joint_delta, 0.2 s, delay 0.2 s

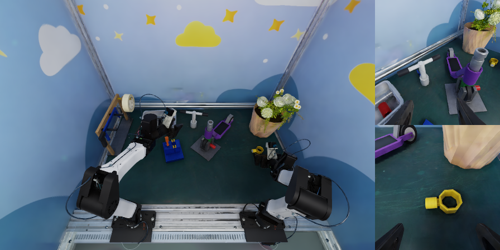R joints -29 82 20 25 -28 -18, 323 -393 59, 84 7 -53, 6 -100 -3, 90. L joints -17 82 54 10 25 7, 402 106 254, 70 -66 -27, -68 -73 0, 57. Camera -142 54 870, 65 0 -76, 0 -100 0

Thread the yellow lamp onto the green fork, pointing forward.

R488558521546457460501 L500500500500500500501
